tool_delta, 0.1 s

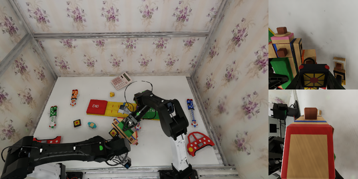R -42 781 364, -66 52 -54, 23 83 51, 52. L -77 780 274, 19 85 49, -71 47 -53, 42. Camera 878, 1 76 65, 100 -1 0

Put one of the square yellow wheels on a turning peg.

R500500500500500500459 L500492499504500498458
